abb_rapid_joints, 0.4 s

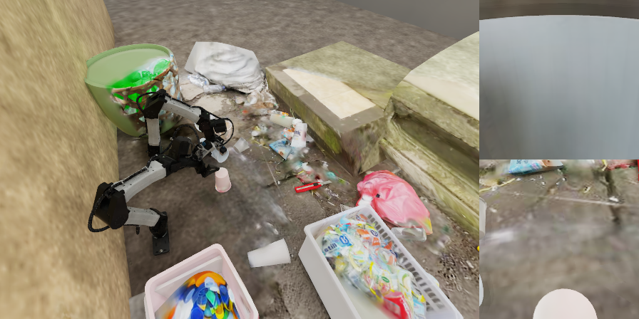R joints 43 66 49 -18 27 20, 304 -50 226, 84 17 -51, 18 -98 -3, 94. L joints -9 103 68 -48 3 51, 340 168 52, 11 -7 -99, -86 -50 -6, 76. Camera 251 -718 1034, 17 62 -77, 96 -27 0
T_ROB_R: MoveAbsJ [43.1,65.5,48.8,-18.4,26.8,19.6], vmax, fine, tool0;
T_ROB_R: g_MoveTo 93.6;
T_ROB_L: MoveAbsJ [-9.0,103.2,68.2,-47.8,3.3,51.0], vmax, fine, tool0;
T_ROB_L: g_MoveTo 75.6;

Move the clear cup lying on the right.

T_ROB_R: g_MoveTo 94.0;
T_ROB_L: MoveAbsJ [-9.1,105.8,69.0,-48.1,3.4,50.9], vmax, fine, tool0;
T_ROB_L: g_MoveTo 73.7;
